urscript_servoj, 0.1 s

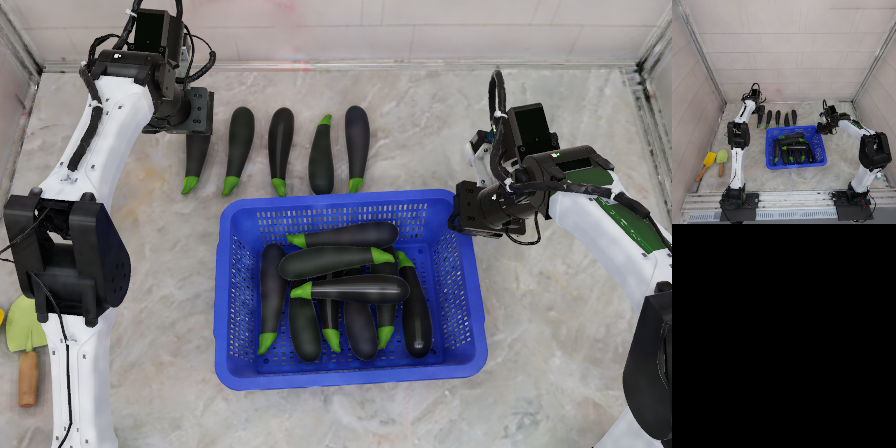R joints 11 105 77 -46 -20 14, 377 -173 100, 19 37 -91, -4 93 37, 13. L joints -6 140 131 -58 -2 -4, 567 247 94, 39 -2 -92, 4 100 0, 61. Camera 0 7 883, 43 0 -90, -1 -100 0
servoj([0.1976, 1.8246, 1.3424, -0.8090, -0.3430, 0.2381]) # right
rq_move(219) # right
servoj([-0.0984, 2.4429, 2.2845, -1.0131, -0.0281, -0.0737]) # left
rq_move(87) # left

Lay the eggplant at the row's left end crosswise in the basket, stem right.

rq_move(236) # right
servoj([-0.1026, 2.4485, 2.2840, -0.9909, -0.0517, -0.1261]) # left
rq_move(86) # left
